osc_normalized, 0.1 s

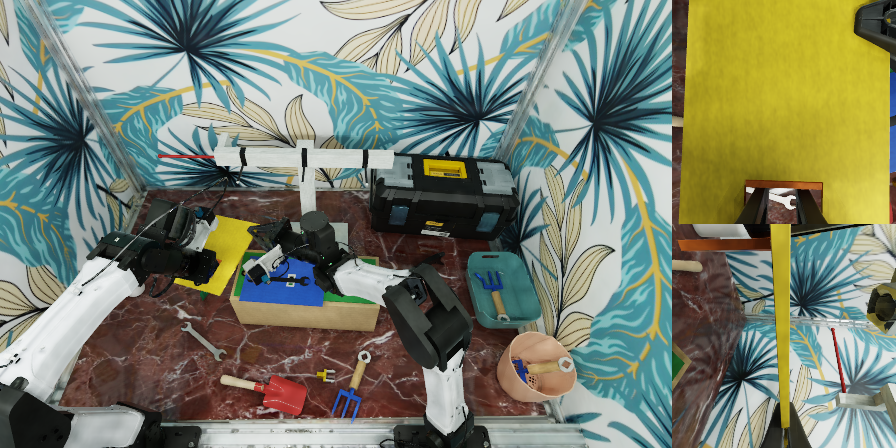R 400 113 226, 42 90 -10, 1 11 99, 3. L 314 197 210, 44 -22 -87, -29 -95 9, 22. Camera -108 -64 896, 62 -2 -78, 0 -100 2

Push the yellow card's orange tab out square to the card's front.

[0.000, 0.000, 0.000, 0.000, 0.000, 0.000, 1.00, -0.042, 0.017, 0.036, 0.005, 0.010, 0.001, 0.52]
